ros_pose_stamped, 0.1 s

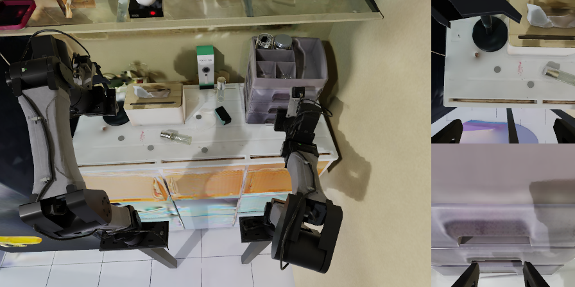R 340 -292 131, 93 -8 -37, -8 -100 1, 46. L 273 269 250, 45 -1 -89, 3 -100 3, 92. Camera -178 -23 779, 52 -3 -85, -6 -100 0
right_pose: {position: {x: 0.3405, y: -0.2920, z: 0.1305}, orientation: {x: 0.826, y: -0.032, z: 0.562, w: 0.025}}
right_gripper: {position: 0.0464}
left_pose: {position: {x: 0.2728, y: 0.2685, z: 0.2502}, orientation: {x: 0.973, y: 0.016, z: 0.229, w: 0.010}}
left_gripper: {position: 0.0920}

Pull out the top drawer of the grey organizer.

right_pose: {position: {x: 0.3418, y: -0.2901, z: 0.1337}, orientation: {x: 0.820, y: -0.029, z: 0.571, w: 0.021}}
right_gripper: {position: 0.0461}
